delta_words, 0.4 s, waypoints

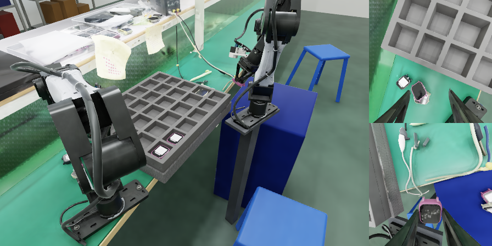R 235 510 943, -45 89 3, 67 31 67, 41. L -258 475 538, 5 91 41, 98 5 -22, 70. Camera 581, 0 62 78, 100 0 0

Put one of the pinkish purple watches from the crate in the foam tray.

R left 38 up 38 near 32 tipaway 11 ccw 41 tipright 8 close 6 L left 79 down 33 near 13 tipaway 5 ccw 38 tipright 2 close 1
